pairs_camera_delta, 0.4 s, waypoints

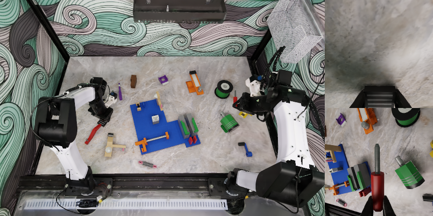R 301 -9 772, -37 5 93, 90 27 34, 14. L -292 52 966, -3 50 86, 88 42 -22, 40. Camera 890, 1 -48 -88

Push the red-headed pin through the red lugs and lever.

R: position x=-1 y=+10 z=-8 rotation rx=+3.1 ry=-3.3 rz=-1.5 grip=-14 | L: position x=+0 y=+0 z=+0 rotation rx=-0.1 ry=+0.0 rz=+0.0 grip=-40
